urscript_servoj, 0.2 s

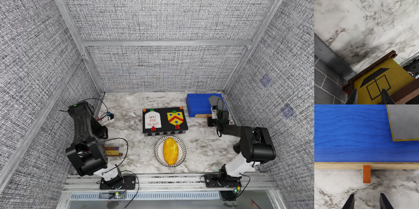R joints -5 97 39 12 -4 -3, 397 -331 57, 72 0 -69, 0 -100 0, 34. L joints 27 89 81 -92 7 60, 209 384 183, -8 -20 -98, -53 -82 21, 31. Camera -133 81 889, 63 -1 -77, -1 -100 0
servoj([-0.0915, 1.6856, 0.6846, 0.2038, -0.0715, -0.0589]) # right
rq_move(164) # right
servoj([0.4649, 1.5600, 1.4193, -1.6092, 0.1237, 1.0386]) # left
rq_move(171) # left

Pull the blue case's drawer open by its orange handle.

servoj([-0.0903, 1.7841, 0.7205, 0.2610, -0.0751, -0.0583]) # right
rq_move(163) # right
rq_move(173) # left
